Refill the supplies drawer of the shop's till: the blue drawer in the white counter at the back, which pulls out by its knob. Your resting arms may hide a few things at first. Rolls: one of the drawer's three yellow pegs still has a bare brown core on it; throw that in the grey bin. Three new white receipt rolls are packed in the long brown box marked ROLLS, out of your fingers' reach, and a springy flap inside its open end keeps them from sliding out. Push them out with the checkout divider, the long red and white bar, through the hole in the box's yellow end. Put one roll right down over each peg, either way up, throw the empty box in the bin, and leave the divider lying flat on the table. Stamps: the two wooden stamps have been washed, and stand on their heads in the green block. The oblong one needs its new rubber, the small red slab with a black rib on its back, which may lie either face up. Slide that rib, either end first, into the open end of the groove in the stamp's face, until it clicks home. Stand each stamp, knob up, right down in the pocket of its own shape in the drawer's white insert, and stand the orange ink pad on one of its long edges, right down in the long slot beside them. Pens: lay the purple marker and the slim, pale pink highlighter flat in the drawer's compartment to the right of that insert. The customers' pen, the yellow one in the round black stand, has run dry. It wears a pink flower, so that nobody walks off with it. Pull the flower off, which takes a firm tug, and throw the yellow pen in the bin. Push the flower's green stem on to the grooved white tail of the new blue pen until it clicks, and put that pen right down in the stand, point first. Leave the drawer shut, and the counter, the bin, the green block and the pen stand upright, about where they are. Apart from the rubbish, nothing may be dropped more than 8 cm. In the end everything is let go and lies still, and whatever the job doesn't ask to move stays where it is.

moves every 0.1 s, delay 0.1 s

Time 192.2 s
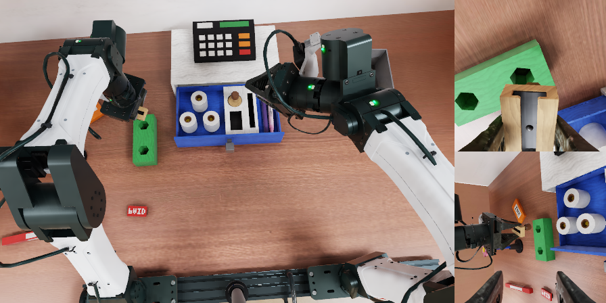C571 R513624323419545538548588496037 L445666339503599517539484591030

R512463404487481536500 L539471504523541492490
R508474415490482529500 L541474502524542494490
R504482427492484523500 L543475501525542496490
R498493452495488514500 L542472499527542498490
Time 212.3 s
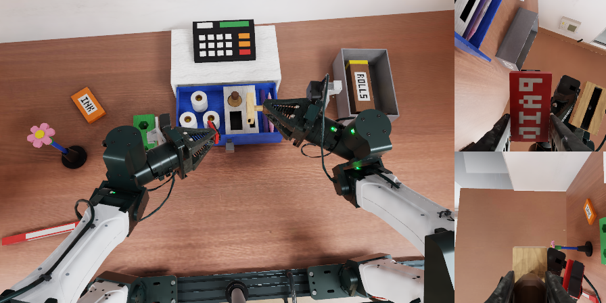C571 R518631322411498546499600502021 L495641310585519549504405530025

R500502499 L523468464526528491490
R500502499 L524479473520520494490
R500502499 L527492482512513497490
R500502499 L525502489504508499490
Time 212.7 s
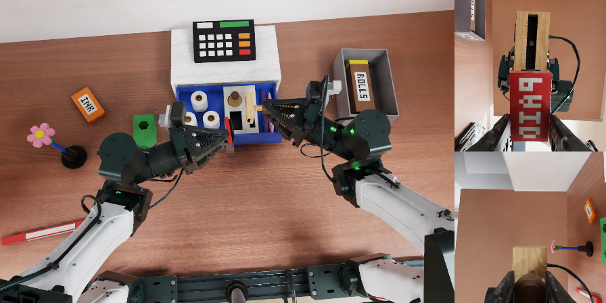C571 R518631322411498546498600501021 L503630303595500532499400502025

R500502499 L521503495501505500490
R500502499 L512500499
R500502499 L506495502
R500502499 L502495503503499500490
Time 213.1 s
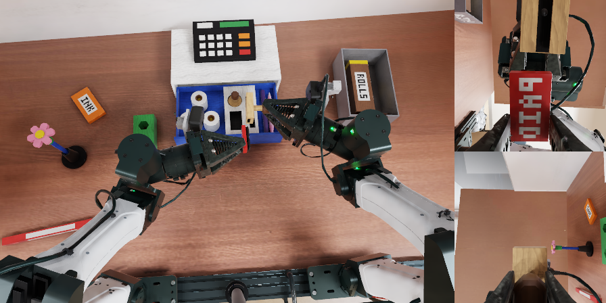C571 R518631322411498546498600501021 L508632301596500527499400503025

R500502499 L501495502503499500490
R500502499 L501496501503499500490
R500502499 L501496501503499500490
R500502499 L501496501503500500490
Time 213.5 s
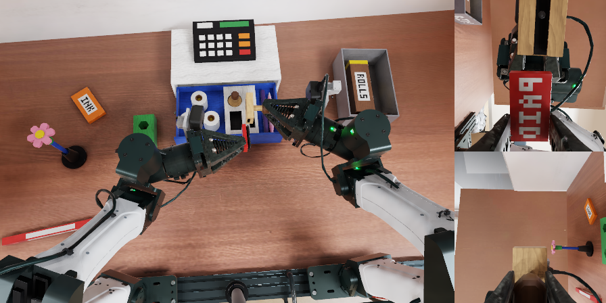C571 R518631322411498546498600501021 L509632301596500527499400503025

R500502499 L500496501
R500502499 L500497500
hold
hold
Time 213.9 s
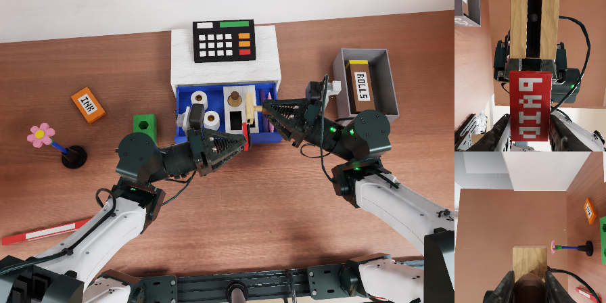C571 R518632321411498546498600501021 L509631301596500527500400501025

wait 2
L499499500
L497499500
L497500500
L497500500
L498500500
L498500500
L498500500
L498500500
L498500500
hold
